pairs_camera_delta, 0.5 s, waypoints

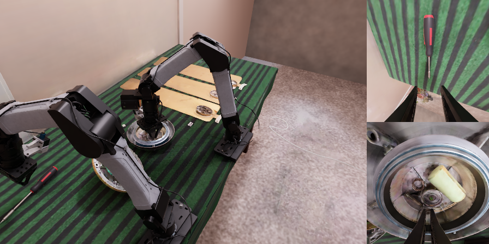R -122 59 985, 1 78 62, 75 -42 51, 10. L -489 168 713, -28 70 65, 88 46 -12, 46. Camera 700, 0 -78 -63

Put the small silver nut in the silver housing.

R: position x=+3 y=-1 z=-1 rotation rx=+0.0 ry=+0.6 rz=-0.7 grip=+12 | L: position x=+0 y=+0 z=+0 rotation rx=+0.2 ry=-0.1 rz=+0.1 grip=-1
